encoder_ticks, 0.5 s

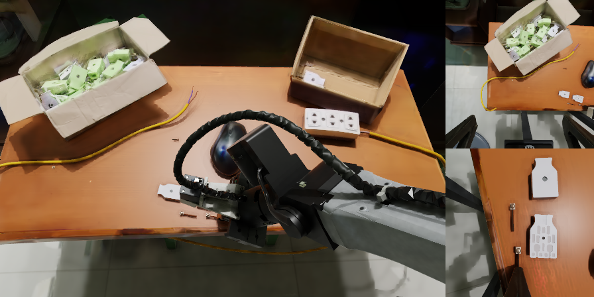R joints 38 85 34 -16 -18 -35, 196 -11 16, 10 48 -87, 97 -23 -1, 0. L joints 14 78 99 -85 6 11, 274 277 302, 45 0 -89, 2 -100 1, 93. Camera 54 5 553, 45 -3 -89, -3 -100 2
2480,3012,2436,1862,1843,1653,0,2203,2932,3171,1082,2122,2172,93

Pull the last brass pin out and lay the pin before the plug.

2484,3016,2437,1874,1845,1654,0,2203,2932,3171,1082,2122,2172,93
